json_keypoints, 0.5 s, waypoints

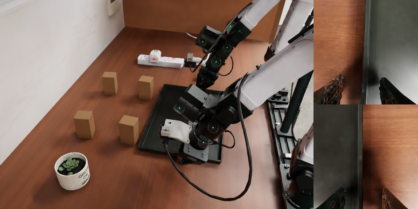R 273 -195 18, 41 18 -89, -2 -98 -20, 37. L 284 160 18, 40 -19 -89, -1 -98 21, 37. Camera 242 695 571, 17 -79 -58, -98 -21 0
{"right": {"points": [224.3, -216.9, 125.7, 273.9, -167.4, 24.2, 273.0, -223.2, 12.6]}, "left": {"points": [235.8, 182.9, 125.9, 284.0, 132.2, 24.3, 284.4, 187.8, 12.6]}}

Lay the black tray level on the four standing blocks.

{"right": {"points": [236.1, -216.9, 127.5, 285.3, -166.7, 26.2, 284.9, -221.7, 14.4]}, "left": {"points": [244.8, 180.8, 124.8, 291.6, 129.3, 23.1, 293.7, 183.9, 11.7]}}
